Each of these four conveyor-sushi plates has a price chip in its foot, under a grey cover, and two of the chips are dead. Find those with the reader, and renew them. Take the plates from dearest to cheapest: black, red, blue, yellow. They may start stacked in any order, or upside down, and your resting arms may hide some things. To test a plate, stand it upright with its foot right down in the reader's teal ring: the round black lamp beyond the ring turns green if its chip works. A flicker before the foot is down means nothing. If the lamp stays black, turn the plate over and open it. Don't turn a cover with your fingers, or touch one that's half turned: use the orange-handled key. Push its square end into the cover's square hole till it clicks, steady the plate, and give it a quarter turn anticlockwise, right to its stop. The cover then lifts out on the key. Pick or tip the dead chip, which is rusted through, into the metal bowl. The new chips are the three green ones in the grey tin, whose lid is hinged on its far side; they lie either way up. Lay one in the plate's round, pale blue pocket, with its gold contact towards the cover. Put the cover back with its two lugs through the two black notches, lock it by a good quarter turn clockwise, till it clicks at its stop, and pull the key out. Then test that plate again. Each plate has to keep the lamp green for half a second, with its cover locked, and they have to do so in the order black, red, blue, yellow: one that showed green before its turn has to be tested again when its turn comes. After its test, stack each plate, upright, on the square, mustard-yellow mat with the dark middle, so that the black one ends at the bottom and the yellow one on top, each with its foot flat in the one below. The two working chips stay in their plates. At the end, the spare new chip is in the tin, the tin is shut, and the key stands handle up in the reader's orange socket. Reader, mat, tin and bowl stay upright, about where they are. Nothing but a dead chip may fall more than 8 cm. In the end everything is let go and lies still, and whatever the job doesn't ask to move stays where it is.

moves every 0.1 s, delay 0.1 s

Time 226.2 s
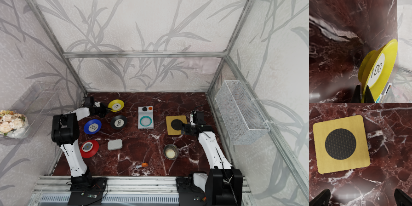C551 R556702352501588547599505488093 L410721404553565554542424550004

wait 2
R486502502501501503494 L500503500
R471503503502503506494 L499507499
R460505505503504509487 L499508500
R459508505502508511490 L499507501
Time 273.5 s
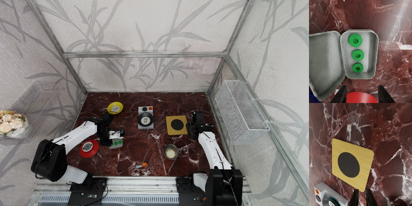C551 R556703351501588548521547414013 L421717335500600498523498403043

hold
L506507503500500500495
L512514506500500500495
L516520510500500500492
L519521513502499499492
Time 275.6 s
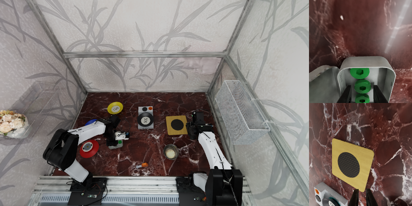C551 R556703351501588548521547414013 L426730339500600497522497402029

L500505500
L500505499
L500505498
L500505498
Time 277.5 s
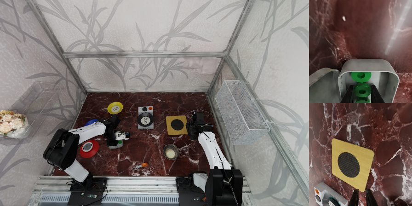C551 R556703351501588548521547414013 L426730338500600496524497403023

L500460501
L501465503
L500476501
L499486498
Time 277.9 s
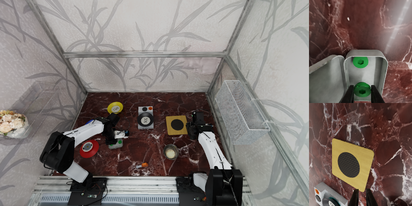C551 R556703351501588548521547414013 L426723338500600498524498403023

L499489499
L500488501
L501488502
L501489503
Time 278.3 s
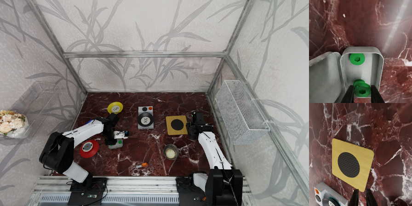C551 R556703351501588548521547414013 L426722338500600496523497403023

L501492503
L499496502
hold
hold
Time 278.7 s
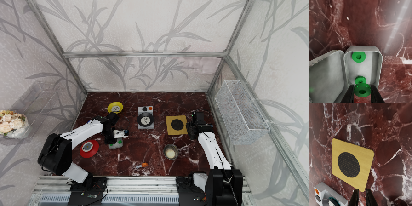C551 R556703351501588548521547414013 L426720338500600498523498403023

hold
hold
hold
R490498498504496505505 L508496502503498492500
R480497497508492511505 L516493502506495485500
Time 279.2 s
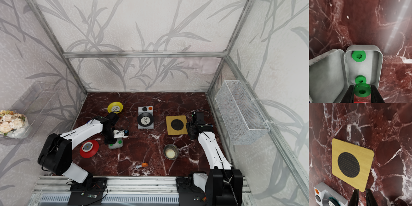C551 R555704350498588548521548414016 L427719338502600499524499403023

R471495496512488515505 L523490502509493478500
R466490498515486517500 L526491501509492474500
R465487501517485518500 L527493502508491473500
R464486503517484518500 L528494504508491472500
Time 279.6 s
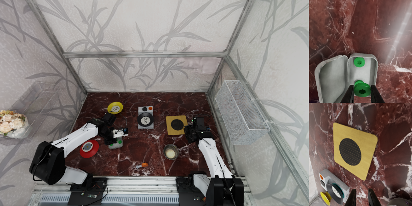C551 R546704348479580556520560422019 L433715338522597510531502405023

R465485503518484518500 L529493505509492471500
R465484504519484518500 L529491506510492471500
R464483502519483518506 L531488508510493470500
R462481502518481517506 L533485509510495469500
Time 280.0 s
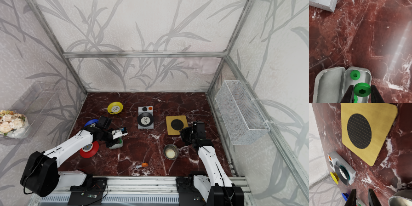C551 R537704347460569561519571432022 L439714337541589519538502408023

R460479502518480517506 L536482510509498468500
R459478502518479517500 L538480510509501468500
R458478499518478517510 L538478510509504467500
R459479498518478517508 L537477509509505467500
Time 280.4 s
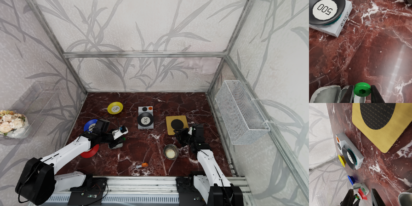C551 R525702346438552559517582446033 L449710338566571525540496408023

R459478498518478516500 L537475507510506467500
R459477497518478516500 L537473507510506467500
R459475497519478516500 L538472506510508468500
R460475496519478516500 L538472506510510468500
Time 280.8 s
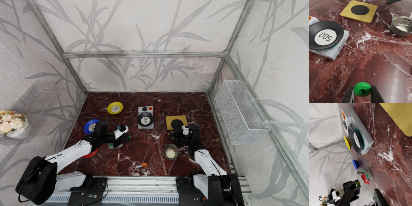C551 R515701345423538551514589456035 L457707340581552527537491407023

R462475495520477515500 L537471504511515470500
R464473495520476514500 L535469502512518471500
R466473494521475513500 L533467500513520473500
R466473492521475512500 L533465497514521473500
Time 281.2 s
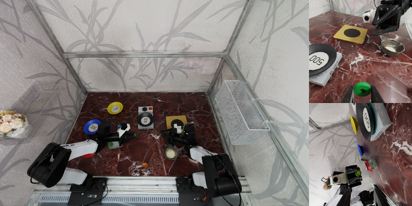C551 R505701344410523537511594467035 L467703342594529518523486404023

R475473495519481509500 L524469496513516479500
R477471496519482509500 L521467497514515481500
R479473497518484509500 L518468496514514482500
R478480496515484508500 L518474497512513484500
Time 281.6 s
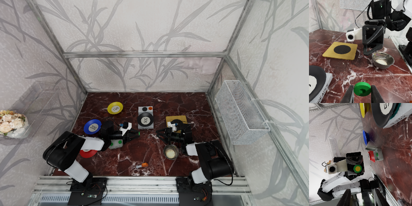C551 R497697343403513523508597479035 L475697342599511507508490401023

R483483496512487506500 L513482495509511488500
R486483496512489506500 L506485493508507491500
R488484497511490505500 L502488494507505494500
R487487497510490505500 L501493494505503496500
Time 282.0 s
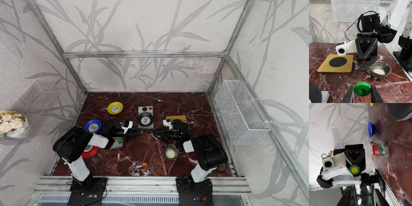C551 R493696342401507513505599486035 L478693342600503500500494400023

R487488497509490504500 L501498495504503498500
R487488497509491504500 L501499496503502498500
R488489496509491504500 L500500497503502499500
R491491497507493504500
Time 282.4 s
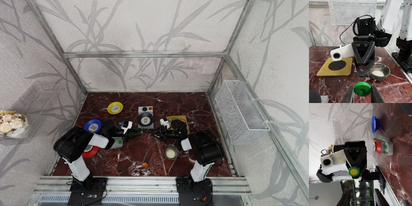C551 R490694341400504506503599490035 L478693341600501498498496400023

R494492498506495503500
R496492499505497502500
R497492499505497502500
R497492499505497502500
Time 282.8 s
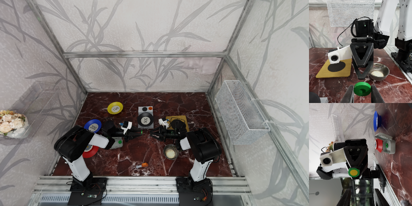C551 R489694341400503504502600491035 L478692341600500497497498400023

R497492500505497502500
R497495500504498501500
R498498500
hold
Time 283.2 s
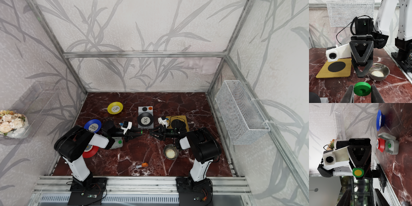C551 R488692341400501502501600495035 L478692341600500497497498400023

hold
hold
hold
hold
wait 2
